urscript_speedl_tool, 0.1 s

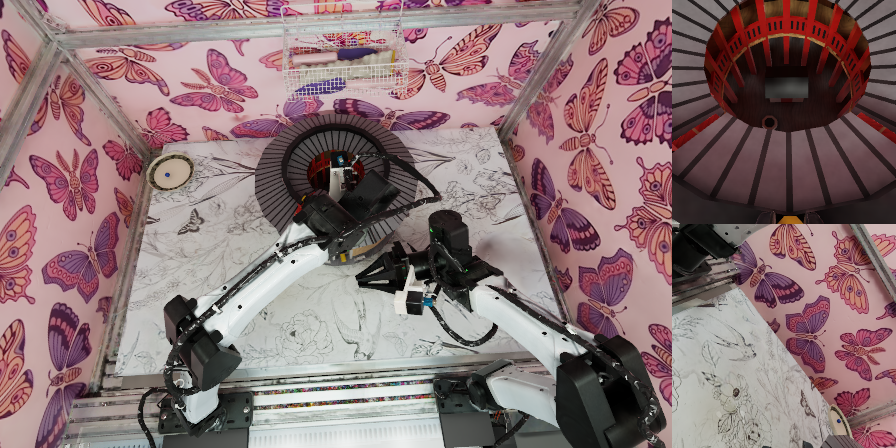R 45 644 193, -97 11 -21, -21 -79 57, 12. L 3 626 358, -7 72 69, 100 0 10, 13. Camera 869, -1 90 44, 100 1 0

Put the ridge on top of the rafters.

speedl(in_tool([0.000, 0.000, 0.000, 0.00, 0.00, 0.00]), a=5) # right
rq_move(223) # right
speedl(in_tool([-0.008, -0.001, 0.007, 0.00, 0.00, 0.00]), a=5) # left
rq_move(255) # left
